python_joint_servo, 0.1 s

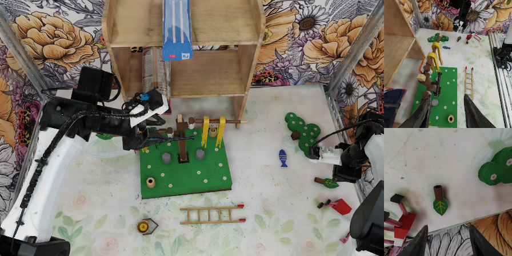R joints -24 112 90 -64 -1 -96, 351 -459 83, 8 -1 -100, 95 -31 8, 59. L joints -15 104 118 -73 49 50, 354 75 335, 14 -82 -56, -99 -17 0, 45. Camera -8 14 926, 53 -2 -85, -2 -100 1
right.servo_j([-0.415, 1.957, 1.565, -1.111, -0.017, -1.680])
right.gripper.move(0.059)
left.servo_j([-0.265, 1.811, 2.064, -1.267, 0.855, 0.874])
left.gripper.move(0.045)

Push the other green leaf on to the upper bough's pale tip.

right.servo_j([-0.426, 1.980, 1.571, -1.165, 0.000, -1.744])
right.gripper.move(0.058)
left.gripper.move(0.046)
